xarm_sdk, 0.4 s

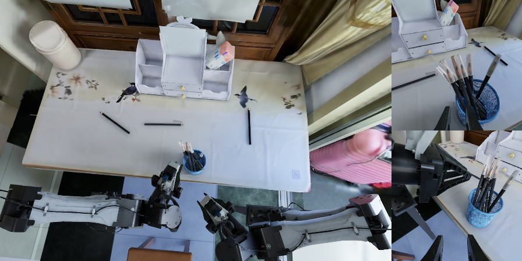R 46 -27 166, 59 69 -42, 76 -65 1, 30. L 146 66 162, 88 -34 -34, -36 -93 0, 20. Camera 51 0 885, 30 2 -95, 8 -100 0
right.set_servo_cartesian([45.7, -27.3, 166.2, 178.9, -65.4, 50.4])
right.set_gripper_position(276)
left.set_servo_cartesian([146.3, 65.7, 161.8, -179.9, -70.3, -21.3])
left.set_gripper_position(182)

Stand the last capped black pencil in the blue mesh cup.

right.set_servo_cartesian([45.8, -27.3, 166.1, 178.8, -65.5, 50.5])
right.set_gripper_position(274)
left.set_servo_cartesian([85.9, 86.6, 233.2, -198.2, -72.2, -2.1])
left.set_gripper_position(181)
